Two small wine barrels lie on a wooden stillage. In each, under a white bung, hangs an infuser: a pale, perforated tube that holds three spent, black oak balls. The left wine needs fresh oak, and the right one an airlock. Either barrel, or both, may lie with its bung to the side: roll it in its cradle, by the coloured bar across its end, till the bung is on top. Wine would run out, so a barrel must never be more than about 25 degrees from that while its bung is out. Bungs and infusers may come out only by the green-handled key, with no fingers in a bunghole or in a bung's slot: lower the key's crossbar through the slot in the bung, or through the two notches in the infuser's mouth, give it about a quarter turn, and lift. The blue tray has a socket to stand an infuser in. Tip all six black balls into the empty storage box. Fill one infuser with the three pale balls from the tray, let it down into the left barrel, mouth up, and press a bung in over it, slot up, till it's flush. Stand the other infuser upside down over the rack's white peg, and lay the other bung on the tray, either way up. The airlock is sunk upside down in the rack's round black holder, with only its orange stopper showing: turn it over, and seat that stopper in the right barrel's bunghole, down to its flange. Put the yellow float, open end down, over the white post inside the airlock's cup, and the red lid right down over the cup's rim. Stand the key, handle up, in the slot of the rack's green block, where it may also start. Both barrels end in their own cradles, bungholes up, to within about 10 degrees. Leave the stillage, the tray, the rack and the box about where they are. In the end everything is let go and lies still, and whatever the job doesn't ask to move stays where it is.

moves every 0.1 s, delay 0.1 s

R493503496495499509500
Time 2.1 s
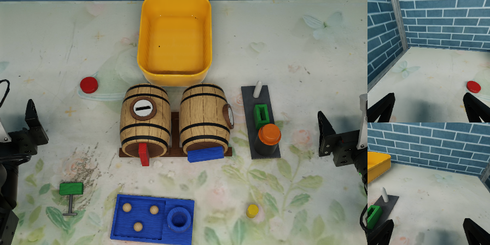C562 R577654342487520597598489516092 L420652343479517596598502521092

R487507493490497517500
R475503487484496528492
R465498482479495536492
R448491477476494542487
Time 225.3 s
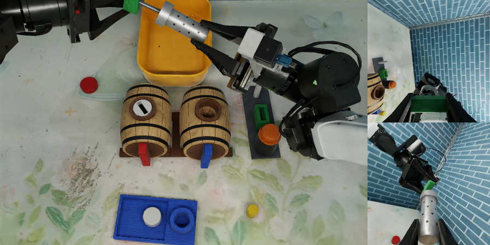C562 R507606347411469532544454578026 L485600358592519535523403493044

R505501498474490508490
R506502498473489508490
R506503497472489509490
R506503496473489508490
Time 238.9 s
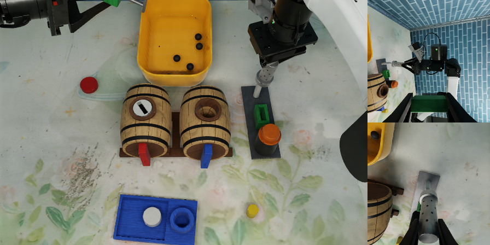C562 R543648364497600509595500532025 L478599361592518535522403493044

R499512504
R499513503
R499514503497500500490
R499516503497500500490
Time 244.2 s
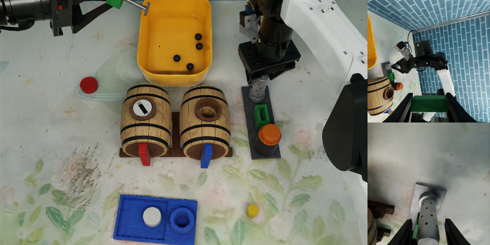C562 R542667366499600500595501531044 L480601360591522535529406484044

R495466515512500504500 L550569494523514533490
R498457508510500503500 L555576493525519535490
R500448502509500503500 L556575491527523537490
R504452501508501503500 L554572490529528537490
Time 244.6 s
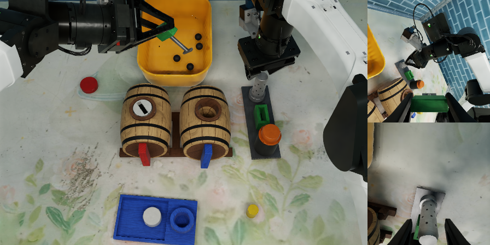C562 R542664369497600505595501531044 L499618356588539526547423457044

R508462499506502502500 L552570488530531537490
R520475506506505503500 L549573485529536537490
R532485514507508503500 L546577482528539538490
R553492523508513504500 L544575483525540534490
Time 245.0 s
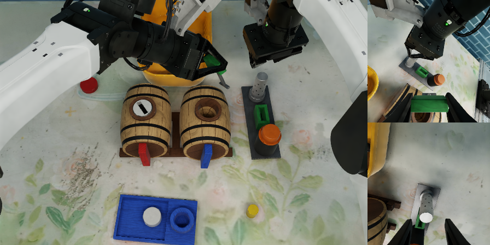C562 R544656369496599510596501530044 L520635352579559513545457422044

R564493532511516504500 L542572485523539531490
R564497533512517504500 L537560491520533524490
R559500531512515504500 L533550496517527519490
R541502522510511503500 L523536500513518512490
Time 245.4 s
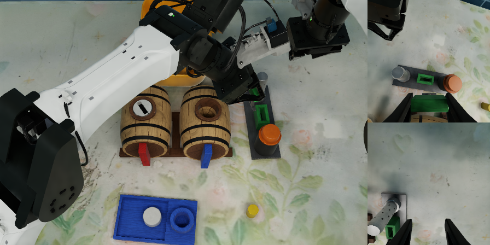C562 R569660376497599515600501509044 L540652350566575503515490402044

R527501517508507503500 L517524503510511508490
R511495512507504502500 L504520499504506506490
R501490510507501502500 L499517498501503506490
R498488508506500502500 L495519496499502506490
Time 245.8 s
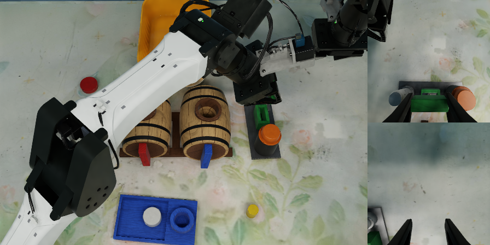C562 R577664379498598518600502502044 L546654351566575505506501400044

R498487506505500502500 L495519496498501506490
R497485506505500502500 L495519496498501506490
R497485505505500502500 L495519496497501506490
R498486505505500501500 L495517497497500505490
